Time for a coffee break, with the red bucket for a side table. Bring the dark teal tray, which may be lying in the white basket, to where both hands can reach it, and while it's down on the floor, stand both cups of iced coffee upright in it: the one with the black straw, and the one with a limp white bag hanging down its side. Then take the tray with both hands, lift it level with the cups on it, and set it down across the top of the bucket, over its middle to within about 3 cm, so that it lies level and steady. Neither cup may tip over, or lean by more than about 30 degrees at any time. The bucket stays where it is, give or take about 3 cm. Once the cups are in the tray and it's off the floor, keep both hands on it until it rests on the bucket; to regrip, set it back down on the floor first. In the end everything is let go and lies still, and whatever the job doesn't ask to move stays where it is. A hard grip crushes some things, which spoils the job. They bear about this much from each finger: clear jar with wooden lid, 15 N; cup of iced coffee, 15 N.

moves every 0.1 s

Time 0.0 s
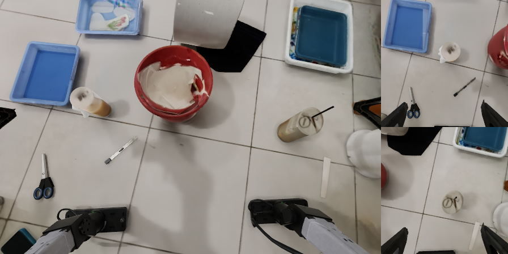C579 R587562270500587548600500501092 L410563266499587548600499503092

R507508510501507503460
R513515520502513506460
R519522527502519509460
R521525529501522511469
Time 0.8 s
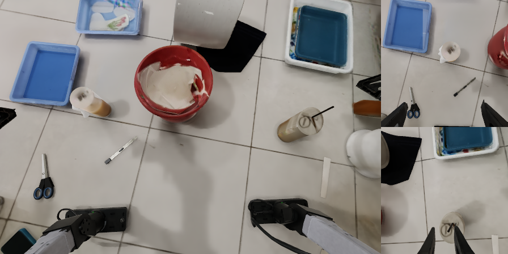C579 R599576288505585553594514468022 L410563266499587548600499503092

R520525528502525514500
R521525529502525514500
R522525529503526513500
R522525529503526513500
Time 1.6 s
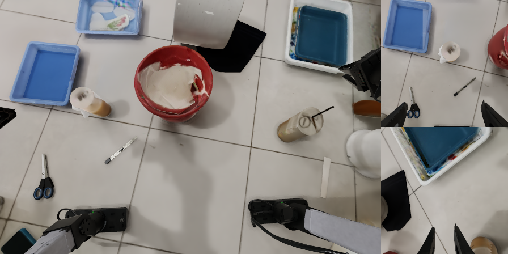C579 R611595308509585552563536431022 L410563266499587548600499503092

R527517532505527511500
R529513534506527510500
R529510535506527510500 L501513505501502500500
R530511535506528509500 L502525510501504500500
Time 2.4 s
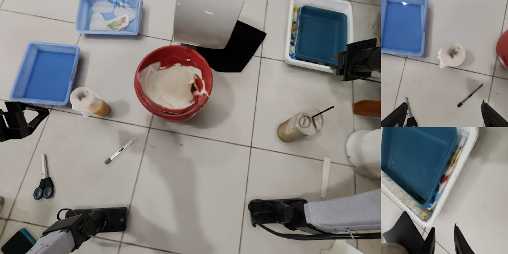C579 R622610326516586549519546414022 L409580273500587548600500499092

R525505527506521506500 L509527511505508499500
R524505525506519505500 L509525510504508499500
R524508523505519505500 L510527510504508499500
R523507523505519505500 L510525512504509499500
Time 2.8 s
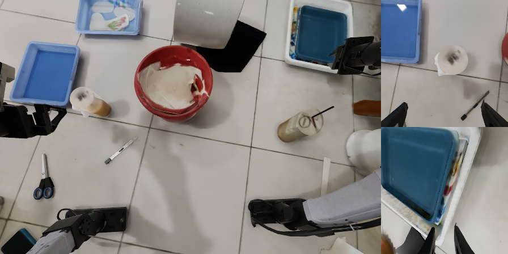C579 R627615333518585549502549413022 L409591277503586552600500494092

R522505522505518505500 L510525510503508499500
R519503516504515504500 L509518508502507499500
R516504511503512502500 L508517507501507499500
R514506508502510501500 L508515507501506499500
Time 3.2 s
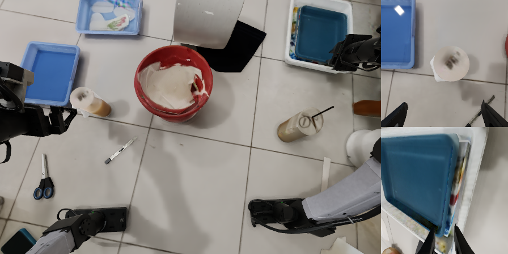C579 R630619337520585548490551414022 L410598279505585553599501490092

R514506508502508501500 L508514507501506499500
R513505508503507500500 L508512506501505498500
R513503508503506500500 L507509505501505498500
R512502507503506499500 L507508505501504498500
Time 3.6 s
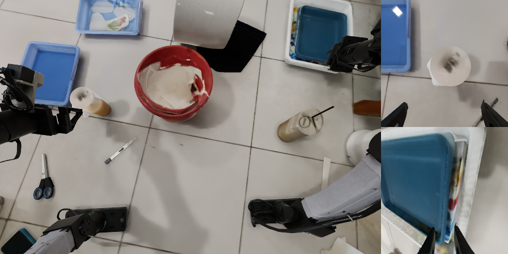C579 R631622338520586548485551415022 L411602281506585553599501488092

R512503507502506499500 L506508505502504499500
R512503508502506499500 L506509505502504499500
R512501508503505499500 L507507503501504499500
R511498506503504499500 L507504503500504498500
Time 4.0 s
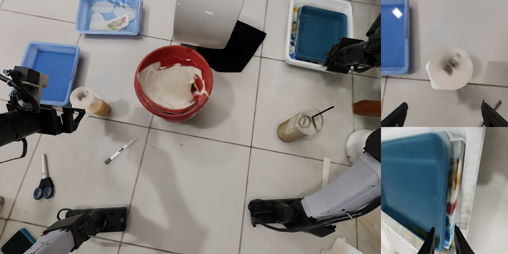C579 R632625339520586547483550415022 L411604281506584554599501487092

R510496506503504498500 L506501503501504498500
R510496505502504498500 L506500503501503498500
R510496505502503498500 L506499503501503499500
R510496504502503498500 L505499503501503499500
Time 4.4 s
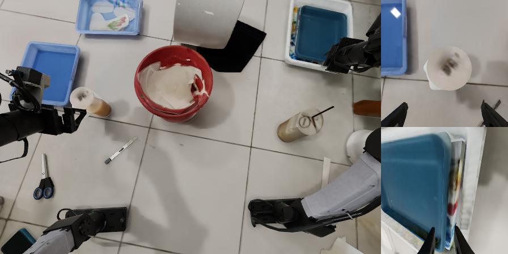C579 R632625339521586547482551416022 L411605282508584553599500486092

R509495504502503498500 L504499503
R508496504502503499500 L503499502
R506497503 L502498501
R504499501 L501499501
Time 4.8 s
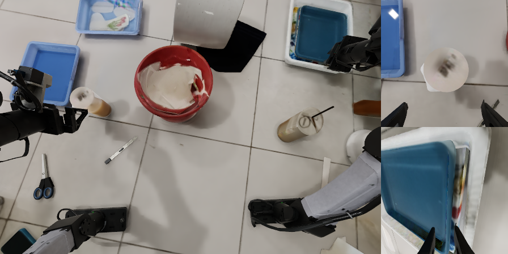C579 R634624340523585548481552417022 L412605282509584554599500484092

hold
hold
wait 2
R500509504500502499500
R500516507500504498500
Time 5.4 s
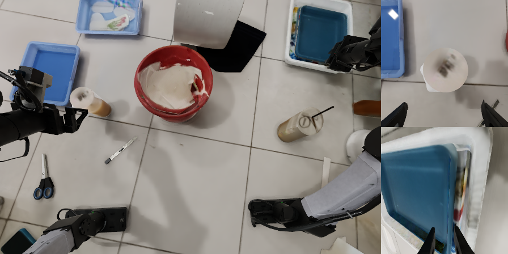C579 R635624341525584549480553418022 L412605282509584554599500483092

R499519506499505498500
R498518505498503499500
R496512507
R495507509
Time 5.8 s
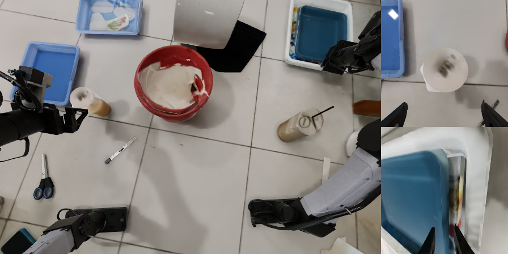C579 R637631342527585546476552418022 L412605282509584554599500483092

R494506508
R493505508501499500492
R492507508500499500492
R492505507
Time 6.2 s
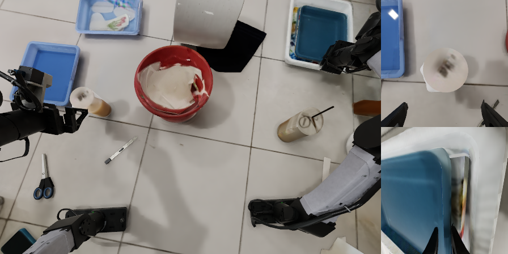C579 R638633344528584546476553419015 L412605282509584554599500483092

R492505506500498500495
R491504506500498500495
R491503505
R491502505
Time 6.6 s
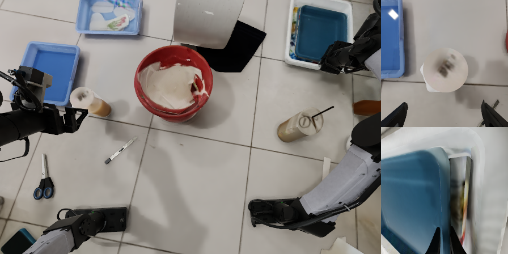C579 R639634344528584546476553419010 L412605282509584554599500483092

R490501504
R490501504
R490501504
R490501504
R491501503
R493501502
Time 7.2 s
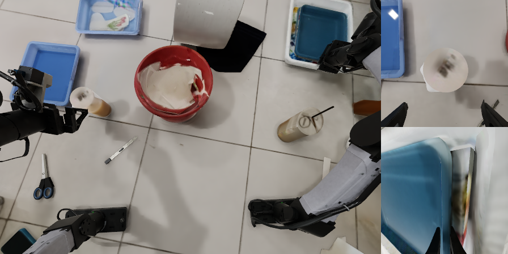C579 R637634345528584547477553418010 L412605282509584554599500483092

R496501501
hold
hold
hold
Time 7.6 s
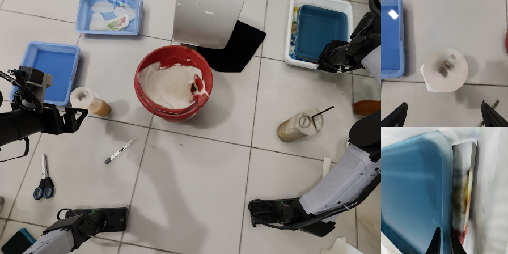C579 R636634345528584547477553418010 L412605282509584554599500483092

R501501499499500500490
R501502499499500500490
R501500500
R500499499
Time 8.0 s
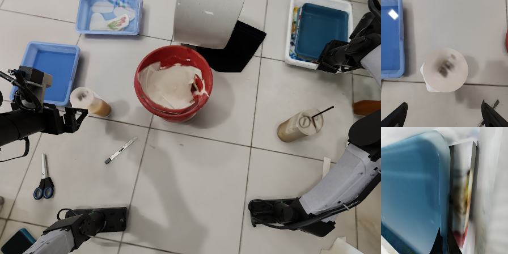C579 R636634346528584547477553418003 L412605282509584554599500483092

R500497499501500500500
R499494499
R497485500504500499497
R494475501507500498497
R493458499507500498497
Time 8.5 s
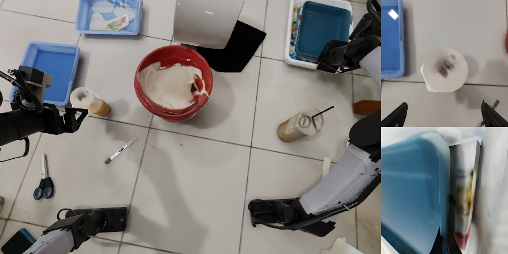C579 R636634346528583548478555419003 L412605282509584554599500483092

R491441498506500498497
R493442500507500498497
R498443505510500497497
R501449506510501497497
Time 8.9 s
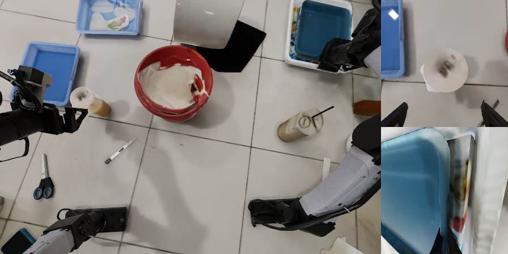C579 R634630345527584547478553418003 L412605282509584554599500483092

R502455505509501497497
R502458505508501497497
R502458505508500497497
R502461504507500497497
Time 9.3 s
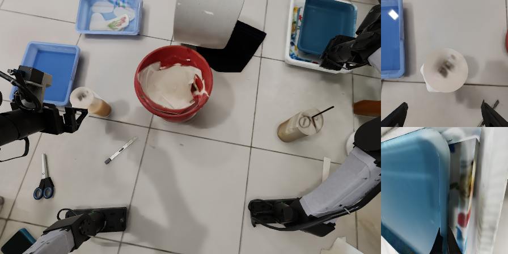C579 R634626345528582550478556420003 L412605282509584554599500483092

R501469503506500498497
R501481502504500498497
R501495501
R500505499
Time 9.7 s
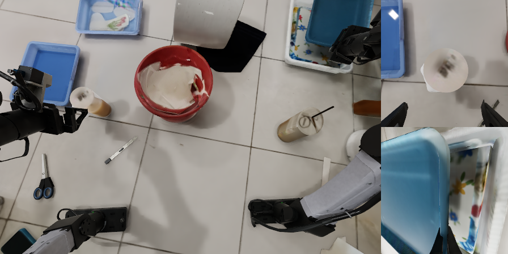C579 R634618346530578554479561424003 L412605282509584554599500483092

R500507499
R499507499
R499507499
R499507499
R499507499
R499507499
R499507499
R500507499
R500507499
R500506499
R500506499
R500506499
R500506499
R500505499
R500504500
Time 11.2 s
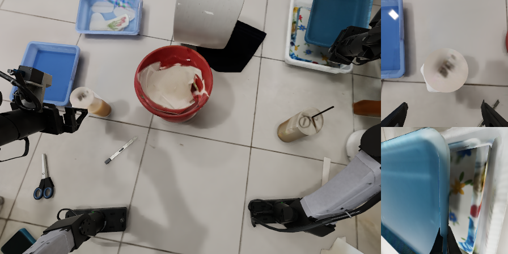C579 R634618346530579554479561423003 L412605282509584554599500483092

R500504500
R492495490499495500497
R483487481499490500497
R481479479499489500497
R478453483505485499497
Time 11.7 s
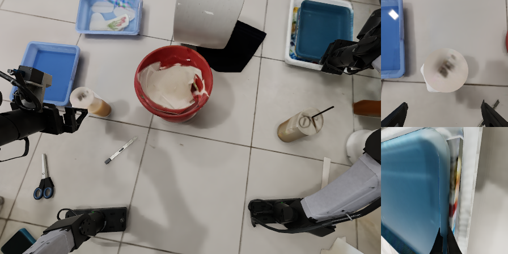C579 R630625339525584548483553417003 L412605282509584554599500483092

R476439483508483498497
R472439479507481499497
R477452486506484499497
R476460483505484500497
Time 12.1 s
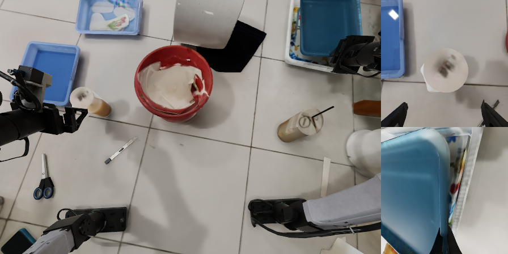C579 R625613333520581555495557418003 L412605282509584554599500483092

R472467476502483500497
R468464471502481500497
R474463480504484500497
R473461480505483500497
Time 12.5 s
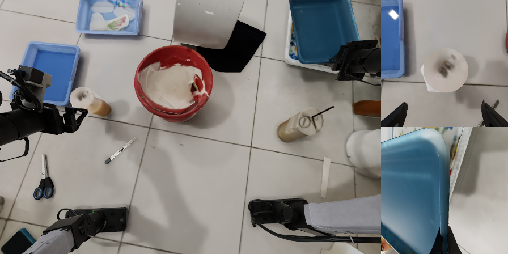C579 R618608325513582555506555417003 L412605282509584554599500483092

R470465475504482500497
R466467469503481501497
R472469478504484501497
R471468478505484501497
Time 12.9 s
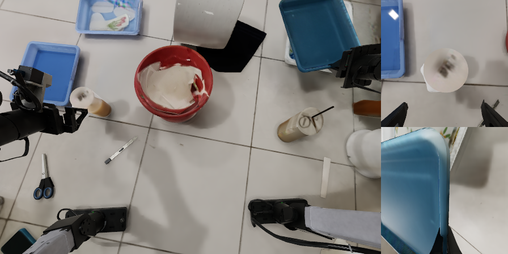C579 R611602317506582556517555418003 L412605282509584554599500483092

R469471474504482501497
R464472467502480501497
R471472477504484501497
R470473477505484501497
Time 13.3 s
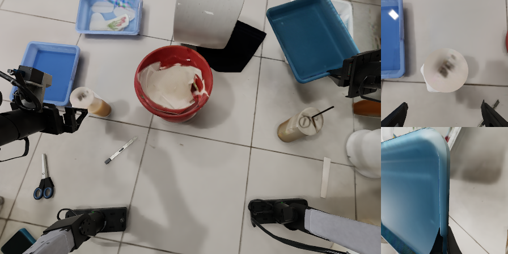C579 R604598308498583556529554421003 L412605282509584554599500483092

R468476472504483501497
R464478466502481502497
R470477476504484502497
R470478476505483502497
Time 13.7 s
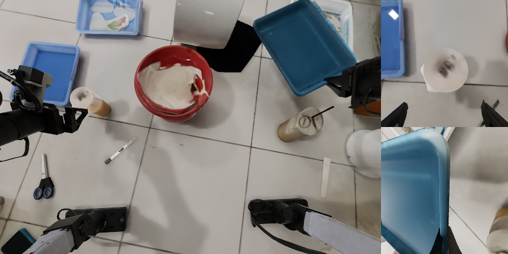C579 R597594300491584554539553425003 L412605282509584554599500483092

R467482471503482502497
R462483464502481502497
R469482475504484502497
R469483475505484502497
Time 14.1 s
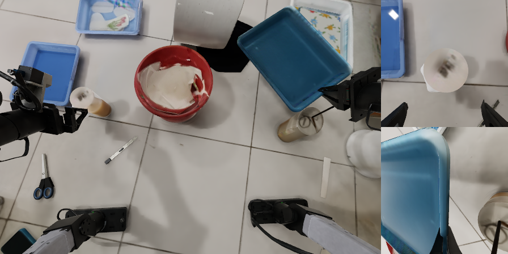C579 R589592291484584552550552431003 L412605282509584554599500483092

R468486471503483503497
R462488463502481503497
R470486474504484503497
R469487473504484503497
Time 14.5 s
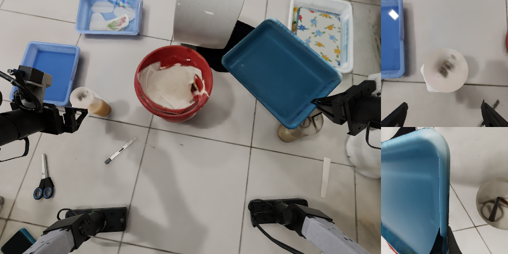C579 R581590282478585549559551438003 L412605282509584554599500483092

R467490470502484503497
R462492463501482503497
R470490473503485504497
R471491472503485504497
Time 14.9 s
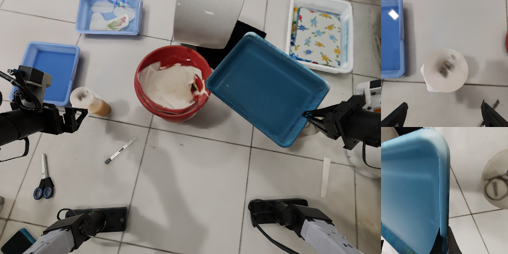C579 R573589273472585544568550446003 L412605282509584554599500483092

R469493468502484504497
R464494462501482504497
R471492472502486504497
R472494471502486505497
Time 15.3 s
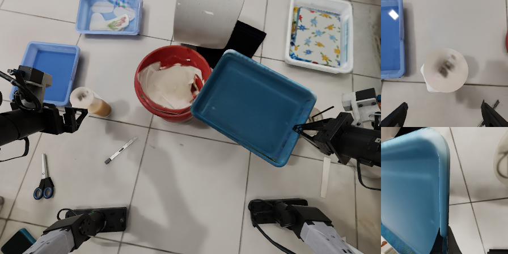C579 R566589264467586540575549456003 L412605282509584554599500483092

R470497467500485505497
R466498460500483504497
R472495470501486505497
R474497469500487505497 L500506499
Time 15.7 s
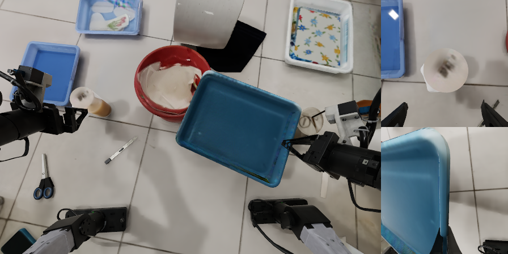C579 R558590255462586535581549467003 L412605282509584554599500483092

R473500465499486504497 L500513498
R470503458498484504497 L501521496
R478500469499489504497 L502524491497500499500
R480507472498490503497 L502527490496500499500
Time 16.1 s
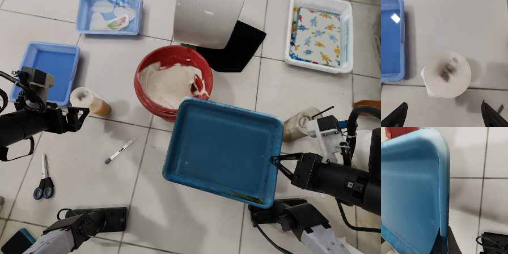C579 R550591245457586528585549481003 L412607284509582557599501483092

R478515471497489503497 L502528490497500499500
R475520468497487502497 L502531489496500499500
R483512478498492503497 L502526489496500499500
R485517488498495503497 L503524497496500499500
